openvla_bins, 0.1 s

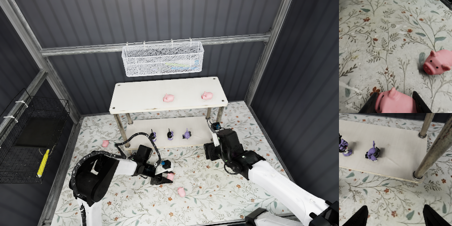R 194 145 817, -18 -8 98, 96 -23 16, 71. L 4 314 885, 87 39 30, -7 71 -70, 43. Camera 874, -4 -69 -72

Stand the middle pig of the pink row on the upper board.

128 128 128 128 128 128 194 128 124 123 127 128 128 106
